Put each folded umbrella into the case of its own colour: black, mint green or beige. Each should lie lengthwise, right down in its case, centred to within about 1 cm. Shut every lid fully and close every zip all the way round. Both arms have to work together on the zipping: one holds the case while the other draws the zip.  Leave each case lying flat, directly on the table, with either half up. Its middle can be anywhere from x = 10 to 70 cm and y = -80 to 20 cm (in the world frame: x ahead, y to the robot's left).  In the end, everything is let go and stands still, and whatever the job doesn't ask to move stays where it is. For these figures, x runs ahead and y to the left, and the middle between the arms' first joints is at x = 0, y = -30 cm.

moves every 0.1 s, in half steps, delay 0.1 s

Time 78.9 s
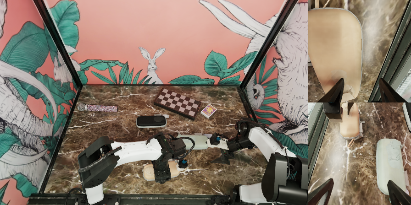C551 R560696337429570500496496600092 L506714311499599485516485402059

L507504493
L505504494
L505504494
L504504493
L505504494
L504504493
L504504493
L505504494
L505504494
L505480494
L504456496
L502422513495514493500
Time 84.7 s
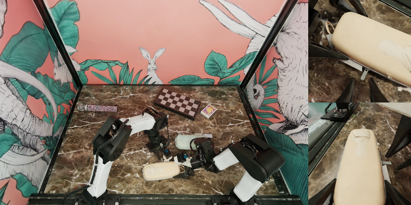C551 R517717324410543488487500599077 L507719335530585458417502444026

R500500500500500500488 L501518487
R500500500500500500488 L501518487
L501516490
L500510494
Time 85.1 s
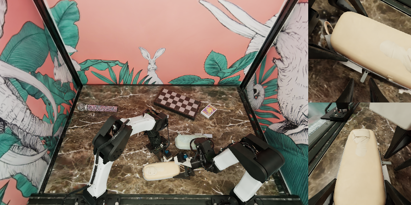C551 R517717324410543488487500599077 L508721334530585458417502444026

L499506499
hold
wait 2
L497500497499502501492
R501502501 L497500495499504501492
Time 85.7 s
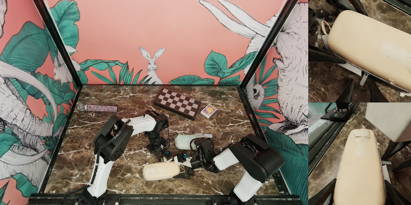C551 R517717324410543488487500599077 L508722334529585457417501445026

L497500495
L497498495
L497498495
L497498495
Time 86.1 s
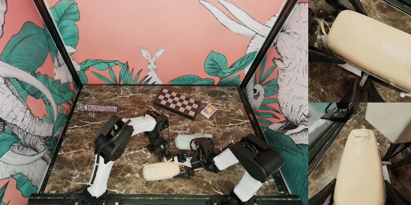C551 R517717324410542488486499599077 L508722334529585457417501445019

L493498496500504500493
L489498498500504500493
L487498496
L489498498
L490496499500502500487
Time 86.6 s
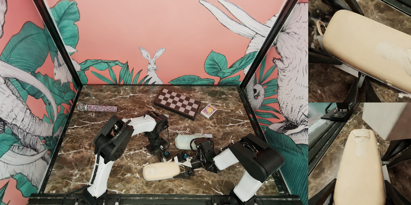C551 R517717324410542488486499599077 L507723333528585456416500446012

L496492502501502499487
L497492503
L497492503
L496492504
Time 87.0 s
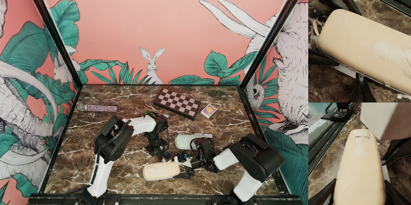C551 R517717324410542488486499599077 L506723332528585456416499446004

L480492501501496499496
L466492499501490499496
L450492499501484499496
L439492496500482500496
L433492497500478503496
L428492497500476506496
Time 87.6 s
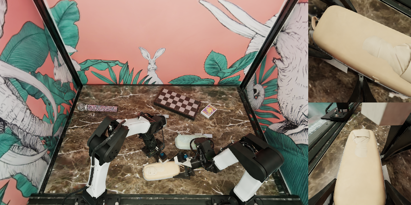C551 R517717324410542488486499599077 L503723332533584458419502441004

R503502497 L427494494499464507496
R504504496 L424494492498454509496
R505506494 L426496487496444510496
R505506494 L433496485496436510496
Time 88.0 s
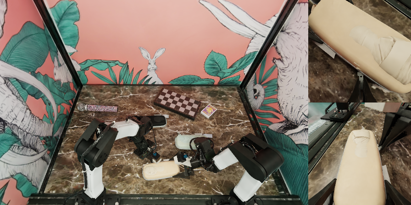C551 R517716325410541488486498599077 L494722331543584466432505427004

R505506497 L447496485495430509496
R504506501498504496490 L458496487496426507496
R503504505498504496490 L468496493496424504496
R500502508501504496490 L476496497497420503496
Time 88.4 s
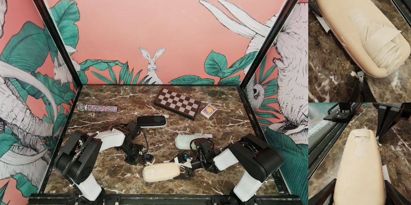C551 R517717323410541486485500599077 L485722327549585479458502409004

R500502508 L483496498497418500496
R499500507 L486496498499416499496
R499500507 L490494499500414497496
R499500507 L492494503501414499496
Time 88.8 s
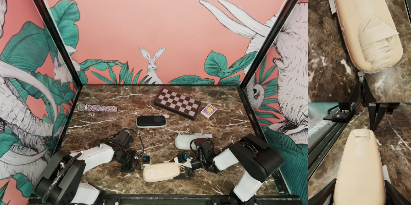C551 R517717323410542486485500599077 L480722322553585496492500400004

R499500504 L496492504501412499496
R499500504 L496492504501408499496
R499500504 L497492503501406499496
L497494503503402497496
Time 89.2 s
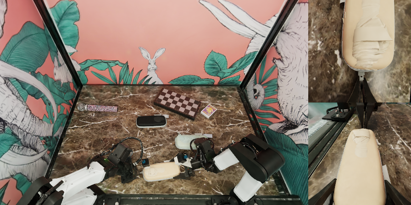C551 R517717324410542487486500599077 L480723317551585510520499402004

L499494504501398496496
L497494503502396494496
L502490504504394493496
L503490503505390491497
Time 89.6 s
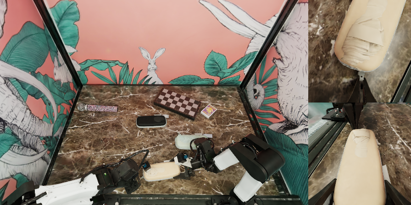C551 R517717324410542487486500599077 L481723310542586527554500416004

L504490504505388491497
L507490504505388491497
L510490504508390491497
L514490499508396491497
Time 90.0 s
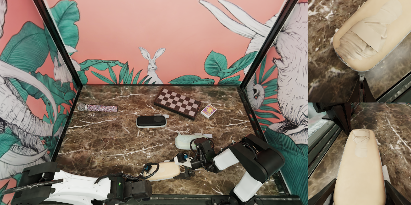C551 R517717324410542487486500599077 L485722306526587541584501445004

L521490500509404490497
L523494502508412491497
L526494504508426491497
L533494508509438492497
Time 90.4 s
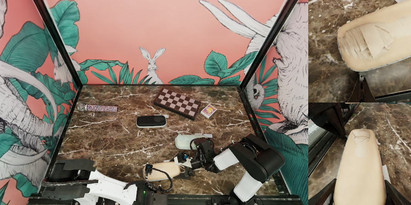C551 R517717324410543487486499599077 L489723304507587549598502481004

L539494511508452494497
L545494513508464494497
L549492514508476494497
L553492513508484494497
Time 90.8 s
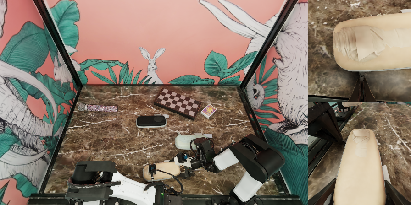C551 R517717324410543487485499599077 L496723304494586550600503508004

L559492512507490493497
L565492515507494493497
L566492516507492493497
L569492516507490493497
